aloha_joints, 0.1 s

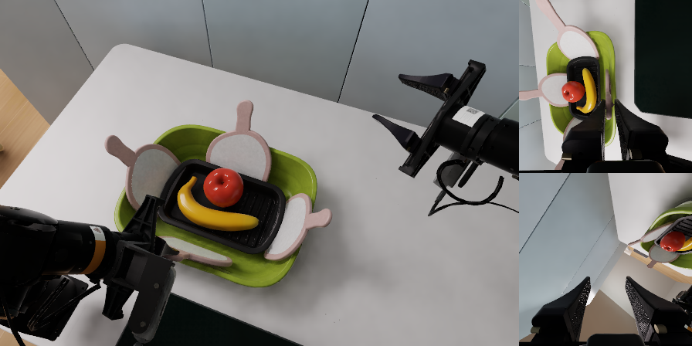R joints -1 98 -64 84 61 31, 405 -123 299, 44 85 -28, -80 23 -55, 58. L joints -76 61 -26 27 45 -3, 109 121 169, 34 -28 -90, -93 0 -36, 12. Camera 24 -58 700, 44 17 -88, 35 -94 0
[-1.334, 1.069, -0.460, 0.476, 0.779, -0.052, 0.12, -0.019, 1.714, -1.124, 1.463, 1.062, 0.548, 0.58]

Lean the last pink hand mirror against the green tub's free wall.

[-1.328, 1.077, -0.458, 0.489, 0.758, -0.050, 0.00, -0.019, 1.714, -1.124, 1.463, 1.062, 0.548, 0.59]
